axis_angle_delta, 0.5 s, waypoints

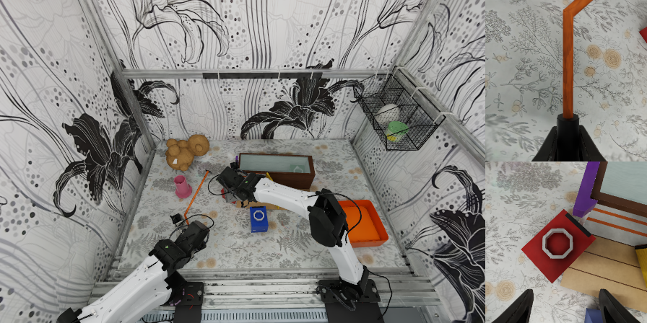R 353 85 118, 55 11 -83, 20 -98 1, 67. L 165 251 76, 54 3 -84, 39 -89 22, 17. Camera -146 69 908, 64 -1 -77, -2 -100 0

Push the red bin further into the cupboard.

right position: 3.4 2.2 -0.1; rotation: 0.50 -0.82 0.27 0.7; gripper: 6.6
left position: 0.0 0.0 0.0; rotation: 0.69 0.72 0.08 0.1; gripper: 0.0
